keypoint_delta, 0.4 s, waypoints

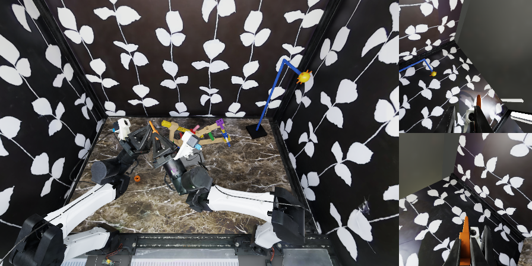R -129 449 354, -51 -46 73, 27 71 64, 11. L -158 456 390, 65 -61 45, -28 -75 -60, 23. Camera 892, 1 77 64, 100 -1 0

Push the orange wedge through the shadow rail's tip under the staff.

R499503500497514508492498493 L498496496496491491500496498
